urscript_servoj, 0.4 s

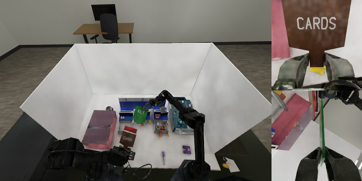R joints 14 34 -14 -113 -98 -54, 375 19 282, -50 81 -30, -55 -4 84, 3. L joints -79 -16 70 50 44 76, 145 148 130, 53 5 -85, -21 -96 -19, 30. Camera -123 36 1010, 69 4 -72, 3 -100 -3
servoj([0.2527, 0.5943, -0.2384, -1.9739, -1.7090, -0.9399]) # right
rq_move(244) # right
servoj([-1.3837, -0.2834, 1.2172, 0.8667, 0.7696, 1.3308]) # left
rq_move(141) # left

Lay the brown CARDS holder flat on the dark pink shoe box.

servoj([0.2862, 0.5560, -0.1025, -1.9686, -1.6415, -1.0183]) # right
rq_move(255) # right
servoj([-1.4441, -0.2228, 1.1911, 0.9077, 0.7690, 1.3113]) # left
rq_move(195) # left
